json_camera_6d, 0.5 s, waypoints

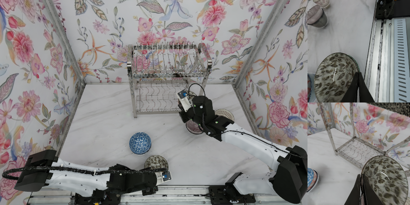R 132 15 819, -40 -33 85, 83 -53 18, 6. L 23 346 747, 62 24 75, 20 87 -44, 5. Camera 870, 0 -65 -76
{"right": {"position": [0.132, 0.015, 0.819], "rotation": [-0.394, -0.778, -0.489, 0.826, -0.533, 0.182], "gripper": 0.006}, "left": {"position": [0.023, 0.346, 0.747], "rotation": [0.760, -0.425, -0.492, 0.201, 0.873, -0.444], "gripper": 0.005}}

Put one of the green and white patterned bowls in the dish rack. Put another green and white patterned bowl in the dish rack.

{"right": {"position": [0.128, -0.045, 0.916], "rotation": [-0.296, -0.707, -0.643, 0.884, -0.458, 0.096], "gripper": 0.000}, "left": {"position": [0.033, 0.282, 0.698], "rotation": [0.728, -0.434, -0.531, 0.235, 0.885, -0.402], "gripper": 0.000}}
